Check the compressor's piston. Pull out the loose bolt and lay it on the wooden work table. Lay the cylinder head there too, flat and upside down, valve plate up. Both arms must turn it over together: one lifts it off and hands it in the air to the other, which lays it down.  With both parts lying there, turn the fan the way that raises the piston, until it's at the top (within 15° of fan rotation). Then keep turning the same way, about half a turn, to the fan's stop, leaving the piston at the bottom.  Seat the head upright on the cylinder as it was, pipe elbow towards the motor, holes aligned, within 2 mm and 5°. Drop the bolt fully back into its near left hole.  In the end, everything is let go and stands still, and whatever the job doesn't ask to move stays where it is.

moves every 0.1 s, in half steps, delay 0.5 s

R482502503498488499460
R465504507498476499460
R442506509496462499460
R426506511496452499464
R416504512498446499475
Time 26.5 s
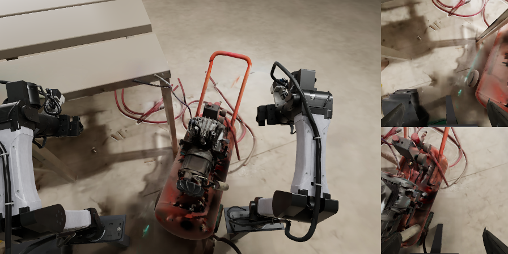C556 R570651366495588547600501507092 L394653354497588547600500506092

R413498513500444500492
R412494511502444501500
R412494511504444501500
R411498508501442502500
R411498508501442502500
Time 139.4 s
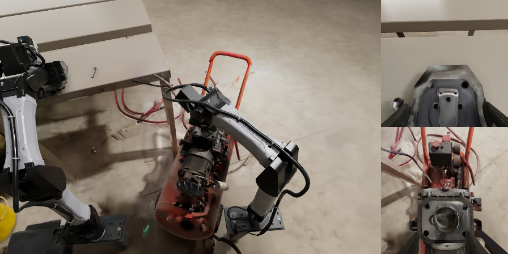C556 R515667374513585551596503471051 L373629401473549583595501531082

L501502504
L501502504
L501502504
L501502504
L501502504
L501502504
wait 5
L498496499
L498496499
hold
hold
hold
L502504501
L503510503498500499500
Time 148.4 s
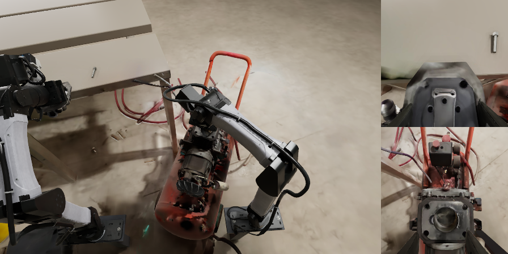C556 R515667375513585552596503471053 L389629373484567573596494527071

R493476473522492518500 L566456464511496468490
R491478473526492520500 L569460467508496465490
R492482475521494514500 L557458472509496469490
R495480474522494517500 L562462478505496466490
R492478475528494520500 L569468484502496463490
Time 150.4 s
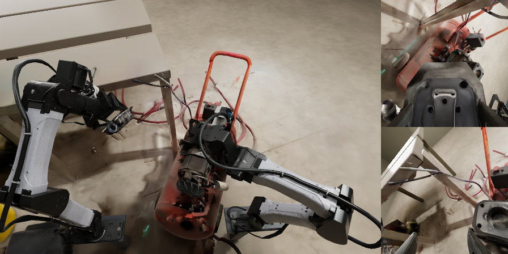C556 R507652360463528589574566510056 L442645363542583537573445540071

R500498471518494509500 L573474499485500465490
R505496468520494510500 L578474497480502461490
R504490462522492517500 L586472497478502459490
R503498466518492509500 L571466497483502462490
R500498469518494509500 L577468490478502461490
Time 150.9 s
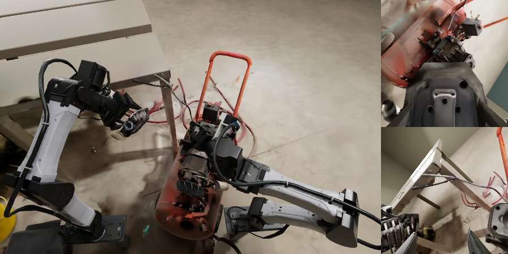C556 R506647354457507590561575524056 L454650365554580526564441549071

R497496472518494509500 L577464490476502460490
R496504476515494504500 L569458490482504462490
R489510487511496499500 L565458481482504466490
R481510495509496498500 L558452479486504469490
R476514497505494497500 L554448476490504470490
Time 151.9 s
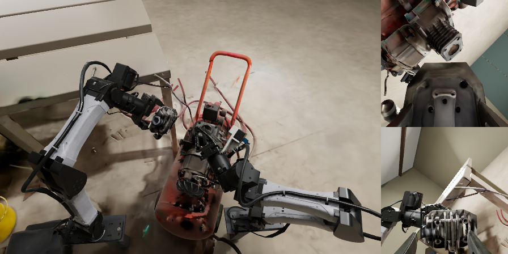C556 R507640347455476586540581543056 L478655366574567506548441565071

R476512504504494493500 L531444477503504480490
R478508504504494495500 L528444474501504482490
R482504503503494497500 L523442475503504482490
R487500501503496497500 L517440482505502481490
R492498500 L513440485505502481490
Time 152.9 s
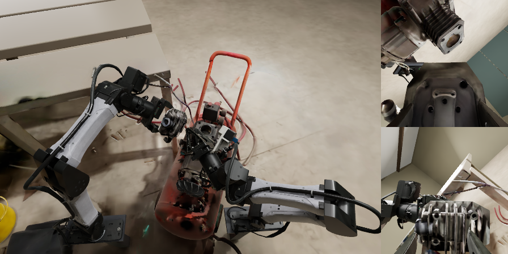C556 R502644348453478585542579544056 L485657364576565501546444569071

R496492499 L507434481509504482490
R496494499 L507432481509504482490
R496494499 L507432481509504482490
R498496499 L507432483509504482490
L509432484509504482490
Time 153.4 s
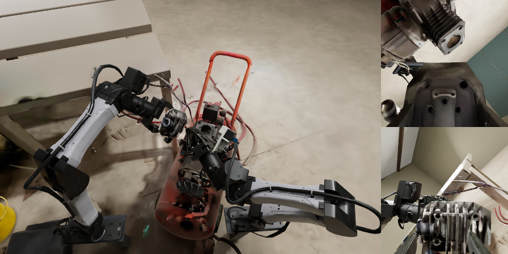C556 R501644348452478585542579544056 L485657364576565501546445570071

L509432482509504482490
R500496500 L507432483509504482490
L507432481509504482490
L509432484509504482490
L507432483509504482490
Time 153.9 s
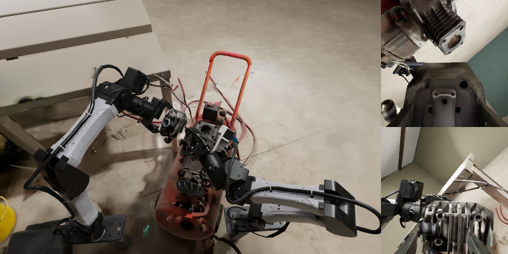C556 R501644348451477584542578546056 L485657364576565501546445570071

L507432483509504482490
R492498508 L509432484509504482490
R486498513501502498500 L509432484509504482490
R484496514 L509432482509504482490
R484496512501502496500 L507432481509504482490
R489490511 L507432483509504482490
R487492511 L509432482509504482490
R489492511501502498500 L507432483509504482490
R489494509 L507432483509504482490
R492494508 L509432484509504482490
R492496506 L509432482509504482490
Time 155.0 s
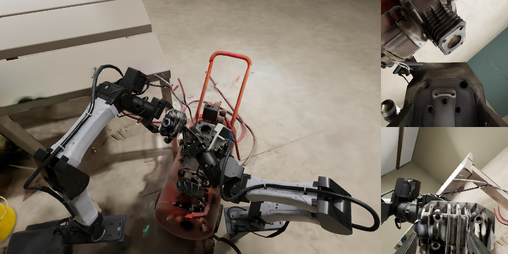C556 R498645351452478585545577545056 L485657364576565501546445570071

R495496503 L507432483509504482490
R498492501 L507432483509504482490
R499494502 L509432484509504482490
R499494502 L509432482509504482490
R500494500 L509432482509504482490
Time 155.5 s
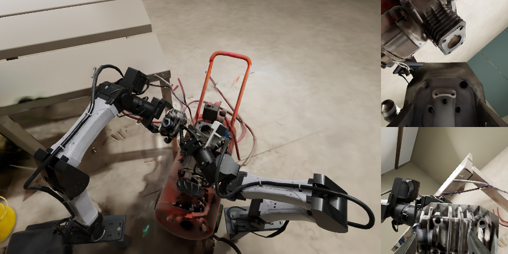C556 R496645352452479585546577544056 L485657364576565501546445570071

R500494500 L507432483509504482490
R500494500 L507432483509504482490
R500494500 L509432482509504482490
R500494500 L509432482509504482490
R500494500 L507432483509504482490
R500494500 L507432481509504482490
L509432484509504482490
L507432483509504482490
L509432482509504482490
L509432482509504482490
R495502503501502498500 L507432483509504482490
R490502506 L507432483509504482490
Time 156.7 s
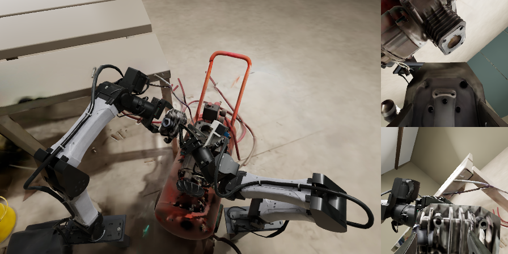C556 R496644353453479585546577545056 L485657364576565501546445570071

R487504509499502496500 L509432482509504482490
R487506511 L509432484509504482490
R491504510 L507432483509504482490
R489508509499502496500 L507432481509504482490
R487504511 L509432482509504482490
R489502509 L507432483509504482490
R489504509499502498500 L507432483509504482490
R489504509 L509432484509504482490
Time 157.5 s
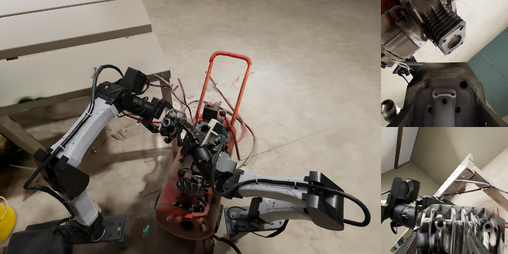C556 R494644354453479586547576544056 L485657364576565501546445570071

R490504508 L509432482509504482490
R489504509499502498500 L509432482509506482490
R500500500500500500500 L512430478509506482490
R500500500 L513428477510508480490
L515428477510508480490
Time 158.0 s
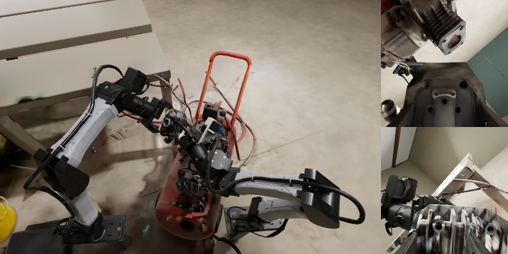C556 R492644356453480586549576544056 L485657364576565501546445570071

L515428477510508480490
R500500500500500500460 L513428477510508480490
R500500500500500500460 L513428477510508480490
R499500498500498500465 L515428477508508479490
R499500498500498500483 L515428475508508479490
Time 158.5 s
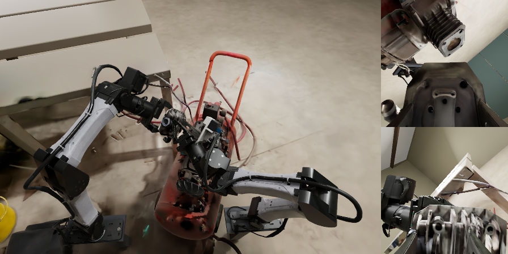C556 R491645356454481587549576543056 L484657365575566502545445571071

L515428477510508480490
L512430478510508480490
L510430480509506482490
L510430480509506482490
L510430480509506482490
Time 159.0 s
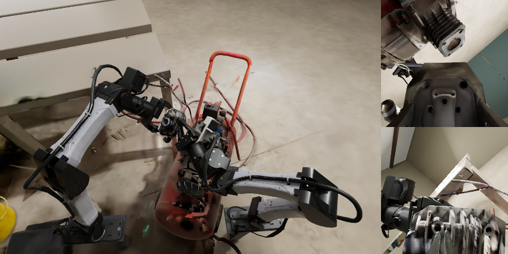C556 R491645356454481587549575543000 L484657364576565502545445570071

L510430480509506482490
L510430480509506482490
L510430480509506482490
L509432482509506482490
L507436483511504484490
R498506499 L505446483508504486490
R498510501 L504450485508504488490
R498510501 L504450485508504488490
R498510501 L504450485508504488490
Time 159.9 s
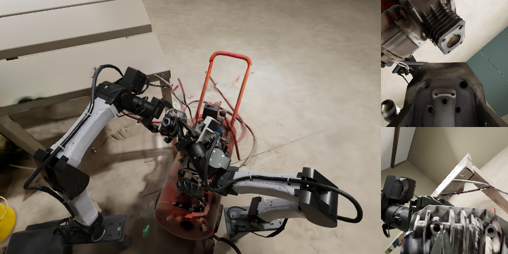C556 R491644356454480586549576544000 L485655364577564501545444570071

R498510501 L504450485508504488490
R498510501 L504450485508504488490
R498512501 L504452485508504488490
R498516501 L502458484505504489490
R497520503497502495500 L504464485505504491490
R497524503495502495500 L504468487505504491490
R497524503496502493500 L504470487503504490490
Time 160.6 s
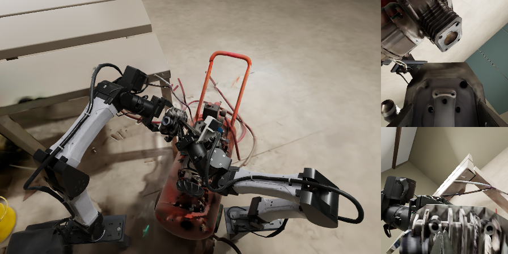C556 R492643356454479586548576544000 L486654364578563502545443569071

R497524503496502493500 L504470487503504490490
R497524503496502493500 L504470487503504490490
R497524503495502495500 L504470487503504490490
R497522503497502495500 L504470487503504490490
R497524503496502493500 L504472487503504490490
R496528505496504493500 L505474489502504492490
R498530506494504492500 L505478489502504492490
R498536508494506490500 L505482491502504492490
R500536508494506490500 L505486491502504494490
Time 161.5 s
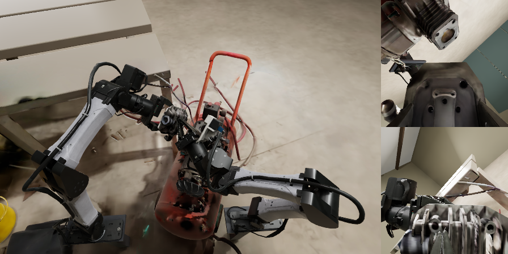C556 R491641355453477585546576546000 L485652363578562503544442568071

R498538508492506490500 L505486491502504494490
R500532506494504490500 L505486491502504494490
R503524503495504495500 L505486491502504494490
R507516498497502495500 L505488491502504494490
R511512497497502497500 L504490493
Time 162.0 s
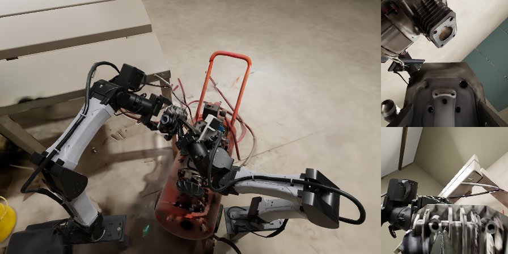C556 R491639355452475584544576547000 L485651363579561503543441568071

R516514494497504497514 L503496497
R521520493495506495506 L500504500
R526530497493508494508 L498510506
R529540502492512492500 L497512510
R524550504492512492520 L496518513500496506490
R515550504492510492516 L495522517500496508490
R508548502494506492524 L497532520497494510490
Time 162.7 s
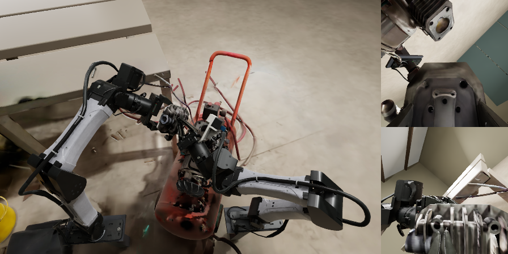C556 R492635352449472581539576551008 L487647361582557501542438567071

R506548502496504493517 L499538520497494512490
R502540501496502493509 L497542520497494512490
R502532499497502495513 L495548526496492515490
R501534498497500495513 L496550528496492515490
R502536501497502495510 L496550528496492515490
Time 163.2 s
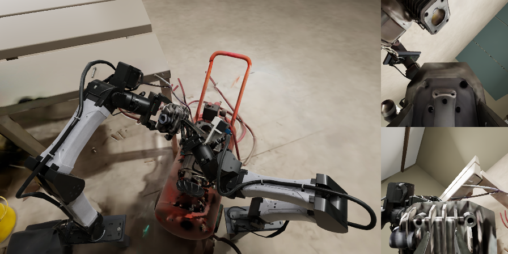C556 R496638352453475584543577547034 L487644359584555501541436565071

R500532500497500495505 L497550526496492515490
R498528499497500495500 L496550528496492515490
R498526499498500493500 L496550528496492515490
R498526499498500493500 L497550526496492515490
R496526499497500495500 L497550526496492515490
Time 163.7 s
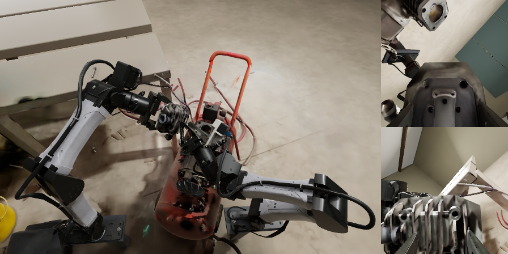C556 R497641352453475585544577546056 L487642359585553501541435564071

R497526497497500495500 L496550528496492515490
R496526499497500495500 L496550528496492515490
R498526499497500495500 L497550526496492515490
R498526499498500493500 L496550528496492515490
R498526499497500495500 L497550526496492515490
R498526499497500495500 L497550526496492515490
R498526499497500495500 L496550528496492515490
R498526499498500493500 L497550526496492515490
R498526499498500493500 L497550526496492515490
R498518499 L496550528496492515490
R496516499 L496550528496492515490
R496516499 L496550528496492515490
R496516499 L496550528496492515490
R498516499 L496550528496492515490
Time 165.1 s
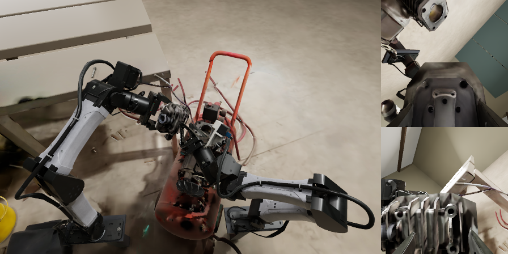C556 R497643352454476585544577546059 L487642359585553501541435564071

R498514499 L497550526496492515490
R498510499 L497550526496492515490
R499506498 L497548526496494513490
R499506498 L497548526494494513490
R500506500 L497546524494494513490
R500506500 L497548524494494513490
R499506498 L497548524494494513490
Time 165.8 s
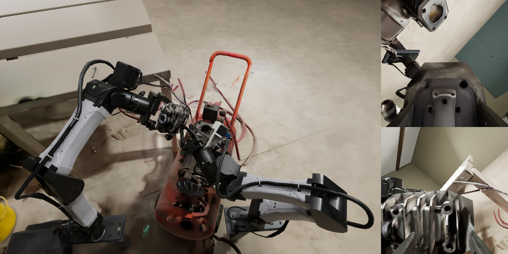C556 R497644352453477585545577545059 L487642359584554501541435564071

R499506498 L497548524494494513490
R499506498 L497548524494494513490
R500502494 L497548524494494513490
R501498488 L497546524494494513490
R504494487502498501500 L497538520497494512490
R504492487 L495526511498496508490
R505492489 L495516505498498506490
R502492492 L495514503
R502490494 L495514503
R499492496502500501500 L497512503
R499492498 L497512503
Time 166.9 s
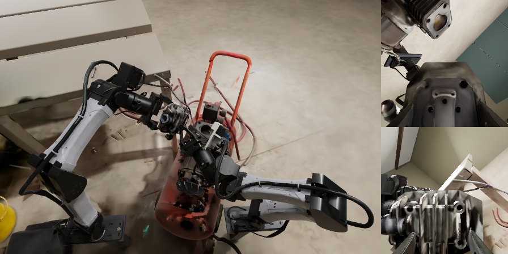C556 R497645352453478585546577545059 L487647361582557502542438566071

R496492499 L495512503
R496492499 L497512503
R496488499 L497512503
R499484498 L497512503
R501484498 L497512503
R501482498 L497512503
